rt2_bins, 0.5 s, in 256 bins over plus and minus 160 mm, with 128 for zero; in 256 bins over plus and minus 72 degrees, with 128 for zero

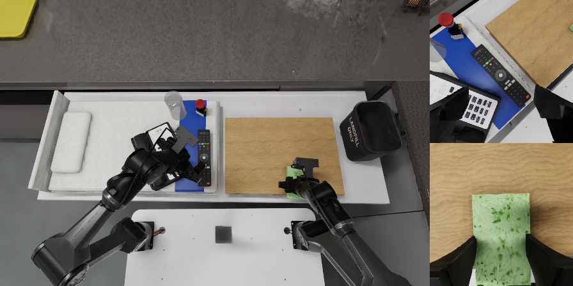R 159 -267 76, 30 -4 -95, -9 -100 1, 61. L 223 89 234, 39 -34 -86, -67 -74 0, 85. Camera 13 -9 933, 34 3 -94, -1 -100 -4

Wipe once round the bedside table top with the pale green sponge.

0 135 220 129 128 124 150 203 128 128 128 128 128 128 34
